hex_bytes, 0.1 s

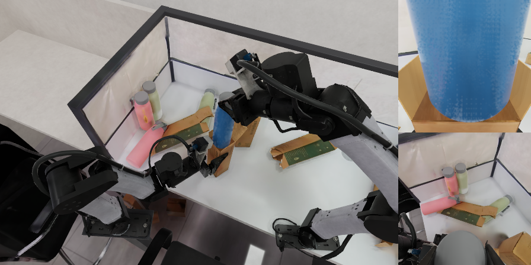R 75 448 384, -59 55 59, 73 5 68, 43. L 65 679 377, 82 2 57, 57 0 -82, 62. Camera 845, 0 84 54, 100 0 0

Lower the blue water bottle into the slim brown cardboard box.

8547FB7D28008428089418008008008008008005AA
